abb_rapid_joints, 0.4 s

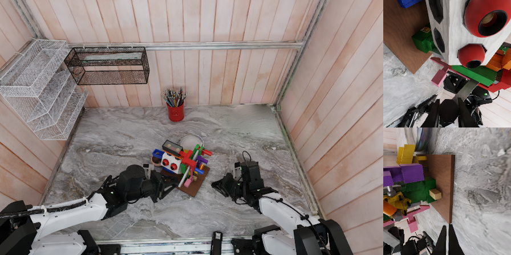R joints 12 61 18 0 -36 56, 230 -155 59, 41 70 -59, -29 -51 -81, 1. L joints -47 71 28 20 16 -99, 216 7 126, 38 -82 -43, 43 -26 87, 21. Camera -115 -55 858, 63 -1 -77, -3 -100 -1
T_ROB_R: MoveAbsJ [12.1,61.2,18.4,-0.1,-35.8,55.7], vmax, fine, tool0;
T_ROB_R: g_MoveTo 1.4;
T_ROB_L: MoveAbsJ [-47.1,70.9,27.7,19.6,15.8,-98.8], vmax, fine, tool0;
T_ROB_L: g_MoveTo 20.6;

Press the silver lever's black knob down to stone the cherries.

T_ROB_R: g_MoveTo 1.8;
T_ROB_L: MoveAbsJ [-47.4,62.0,35.6,7.4,15.5,-99.1], vmax, fine, tool0;
T_ROB_L: g_MoveTo 5.5;
